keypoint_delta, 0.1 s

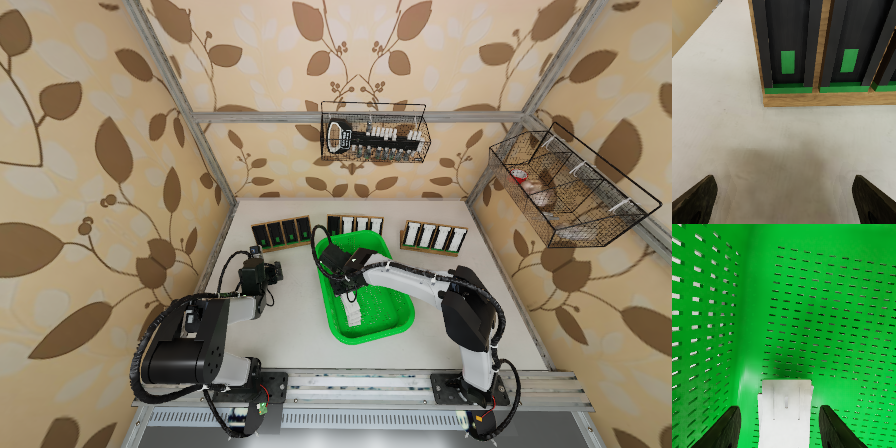R 22 732 330, -11 96 26, 93 1 37, 55. L -276 749 409, -19 56 80, 98 2 22, 94. Camera 792, -1 77 63, 100 1 0

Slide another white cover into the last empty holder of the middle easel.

R502521500510502500502500496 L500500500500500500500500500
